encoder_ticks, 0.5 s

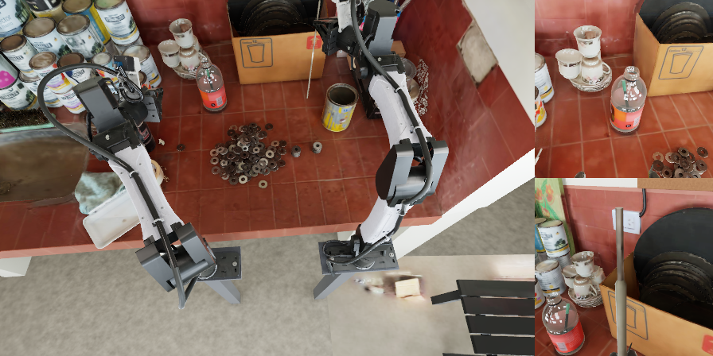R joints 2 98 98 -8 -33 -1, 511 -118 409, 80 59 -11, 58 -81 -5, 3. L joints 28 68 74 -31 38 12, 354 305 358, 92 -20 -34, -19 -98 7, 33. Camera -198 44 902, 47 -1 -88, -5 -100 -2
2067,3164,3162,1954,1667,2031,3,2366,2824,2889,1690,2484,2190,33

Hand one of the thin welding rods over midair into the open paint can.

2001,3153,3177,1939,1702,2015,0,2427,2854,2839,1726,2413,2221,34
